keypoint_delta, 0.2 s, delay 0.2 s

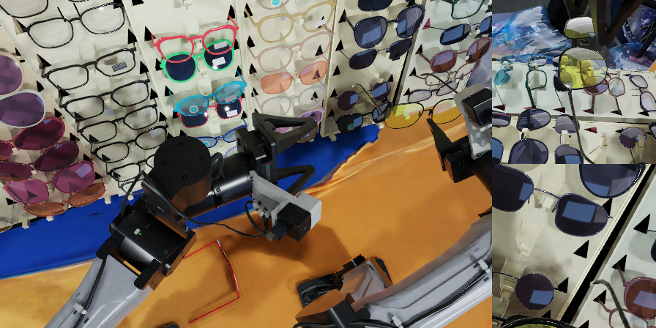R 315 469 256, -19 35 92, 84 -43 34, 61. L 82 438 184, 91 11 40, 9 89 -45, 80. Camera 801, 0 94 35, 100 0 0

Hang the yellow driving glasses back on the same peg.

R518516517489486497475492500 L449499462483520526483511528
